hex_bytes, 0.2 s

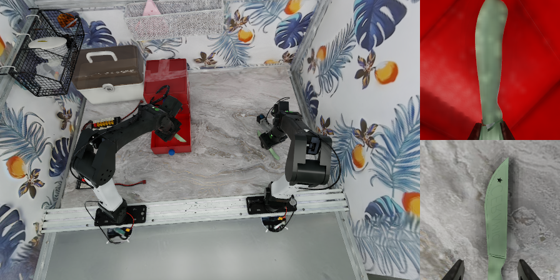R 258 882 431, -7 99 10, 88 2 47, 49. L -173 843 467, 5 96 27, 63 -24 73, 19. Camera 909, -1 89 45, 100 1 0

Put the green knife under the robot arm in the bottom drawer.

8038068547FA8097FF7657F07E387983E7FC7FBFFF
